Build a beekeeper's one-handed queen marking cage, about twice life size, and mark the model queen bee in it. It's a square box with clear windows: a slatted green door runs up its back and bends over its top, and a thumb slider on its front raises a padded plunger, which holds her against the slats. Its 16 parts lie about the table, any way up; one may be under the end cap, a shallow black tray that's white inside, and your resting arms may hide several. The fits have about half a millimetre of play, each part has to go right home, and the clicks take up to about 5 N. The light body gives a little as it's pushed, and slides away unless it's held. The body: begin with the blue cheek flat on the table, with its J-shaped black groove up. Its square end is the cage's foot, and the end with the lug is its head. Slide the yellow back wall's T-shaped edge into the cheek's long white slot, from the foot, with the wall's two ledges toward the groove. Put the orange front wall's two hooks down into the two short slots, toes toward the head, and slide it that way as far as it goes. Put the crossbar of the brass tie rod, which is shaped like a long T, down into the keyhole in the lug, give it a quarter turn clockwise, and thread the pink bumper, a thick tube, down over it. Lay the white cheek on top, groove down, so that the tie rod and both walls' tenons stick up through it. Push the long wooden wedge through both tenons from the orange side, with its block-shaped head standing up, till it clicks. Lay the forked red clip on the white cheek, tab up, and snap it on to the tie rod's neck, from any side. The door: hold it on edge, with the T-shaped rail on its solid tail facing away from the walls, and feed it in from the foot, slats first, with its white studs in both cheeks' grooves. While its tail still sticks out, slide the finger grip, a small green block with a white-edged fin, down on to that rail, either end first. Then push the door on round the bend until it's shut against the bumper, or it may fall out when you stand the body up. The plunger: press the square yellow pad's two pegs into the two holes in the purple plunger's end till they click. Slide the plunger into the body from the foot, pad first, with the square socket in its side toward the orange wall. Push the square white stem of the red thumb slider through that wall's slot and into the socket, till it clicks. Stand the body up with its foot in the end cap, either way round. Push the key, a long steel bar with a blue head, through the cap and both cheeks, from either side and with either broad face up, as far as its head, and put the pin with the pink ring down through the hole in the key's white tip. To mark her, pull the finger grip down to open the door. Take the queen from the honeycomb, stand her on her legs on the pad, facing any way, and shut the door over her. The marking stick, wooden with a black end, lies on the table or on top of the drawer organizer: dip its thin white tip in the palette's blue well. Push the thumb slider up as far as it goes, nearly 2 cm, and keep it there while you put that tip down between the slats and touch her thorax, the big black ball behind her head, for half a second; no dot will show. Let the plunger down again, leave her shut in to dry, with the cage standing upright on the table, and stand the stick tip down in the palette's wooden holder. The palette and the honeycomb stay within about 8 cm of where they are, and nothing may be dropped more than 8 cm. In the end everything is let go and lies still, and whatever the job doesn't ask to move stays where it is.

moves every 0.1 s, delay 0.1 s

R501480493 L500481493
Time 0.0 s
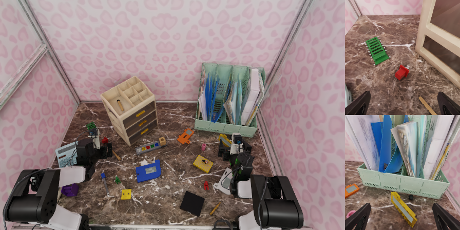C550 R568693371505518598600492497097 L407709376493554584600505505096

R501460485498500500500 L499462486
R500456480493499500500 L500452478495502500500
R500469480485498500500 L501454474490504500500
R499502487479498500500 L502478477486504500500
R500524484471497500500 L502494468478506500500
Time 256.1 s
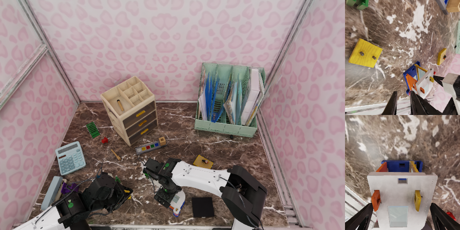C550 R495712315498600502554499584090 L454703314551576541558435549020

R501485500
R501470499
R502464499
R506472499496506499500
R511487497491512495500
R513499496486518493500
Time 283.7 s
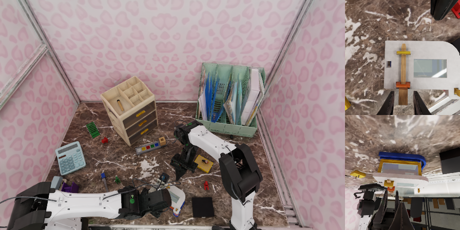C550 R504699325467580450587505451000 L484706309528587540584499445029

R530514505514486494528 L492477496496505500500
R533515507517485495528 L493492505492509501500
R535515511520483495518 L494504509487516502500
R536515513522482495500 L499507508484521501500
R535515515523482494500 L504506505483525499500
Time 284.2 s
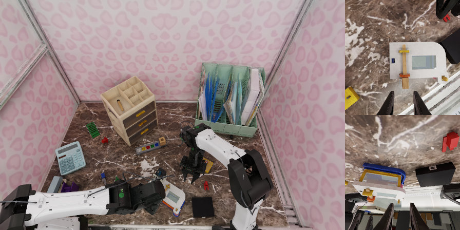C550 R516701325481590461594505467028 L482699310532589533580492441029

R535517516523482494500 L508504502482528497500
R535517517523482494500 L510505501482529496471
R535516519523482494500 L510507500482529496471
R533515519522482494500 L509507499482528495490
R528514519521483495500 L508505498483526495500
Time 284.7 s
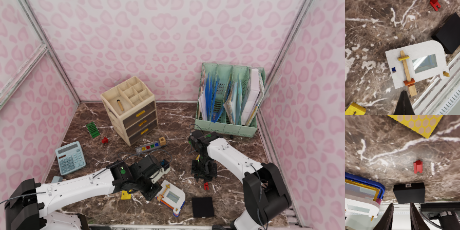C550 R530705327493598482599504486028 L483700316539592507564478426000

R522512518518485496500 L506503496485523495500
R514514516513489497500 L505502494487520495500
R507516515509493498500 L503502493489516496500
R503517512506495499500 L503502494490513497500
R501517510504497499500 L502502495490511497500
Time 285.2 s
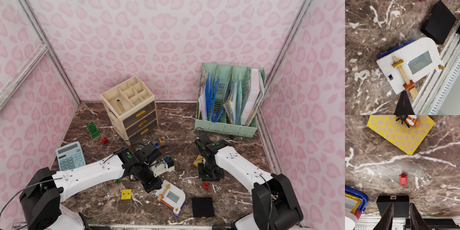C550 R537709329499600496600501499028 L484701318541590487547467418000

R501516509503498499500 L502502496491510497500
R501517508503498499500 L501503496491509498500
R501518506 L502502496491508498500
R501517505 L502502496492507498500
R501513505 L501502496493505498500
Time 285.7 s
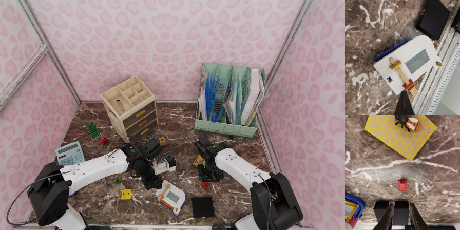C550 R537712330499600499600501500028 L485701319541589479539462416000

R501511505 L500502495494503498500
R501510504 L501502496494502498500
R501510504 L501502496494502498500
R501509504 L501502497495502499500
R501508503 L501501498497501499500
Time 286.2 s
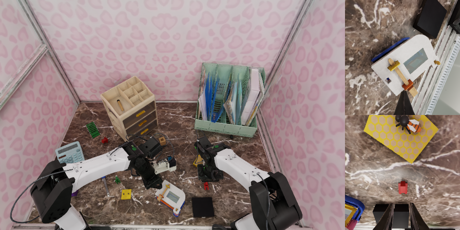C550 R537713331500600500600500501028 L485701318541587474537458417000

R501504502 L501499498
R501502502
hold
hold
hold
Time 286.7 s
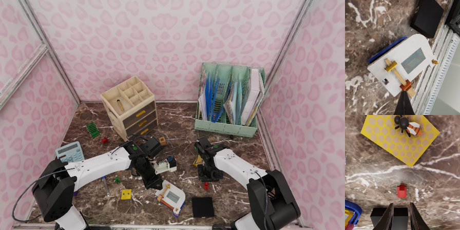C550 R537715332500600500600500502028 L485701318542586472535456417000

hold
R500508499
R500515499
R500519499
R499517501
R498512504
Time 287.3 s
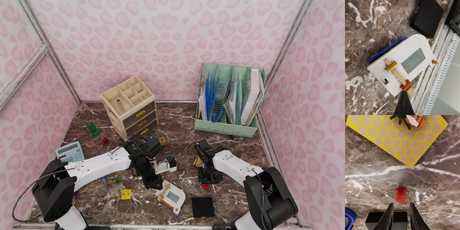C550 R538719331501600498600499502028 L485701318542586472535456417000

R497509504
R498508504
R498509503
R498509502
R499508502
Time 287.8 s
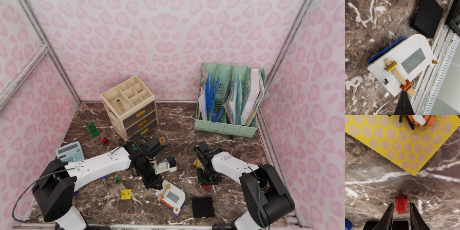C550 R537723331501600499600499502028 L485701318542586472535456417000

R499505502
R499502502
hold
hold
hold
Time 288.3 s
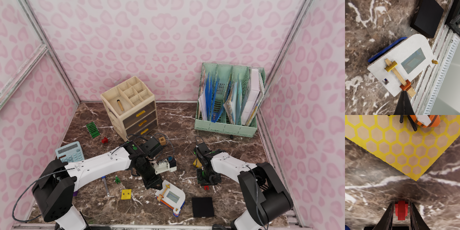C550 R537725332500600500600500502028 L485701318542586472535456417000

R500500500500500500473
R500500500500500500473
R500500500500500500490
R500500500500500500491
R500500500500500500491
R500500500500500500491
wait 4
R500480499
R500461500
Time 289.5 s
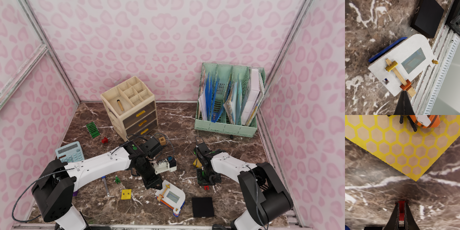C550 R537725331501600500600499502010 L485701318542586472535456417000

R503439501503493501491
R506425504507486502491
R512423499507480501491
R516425494506477499491
R517428492505475498491
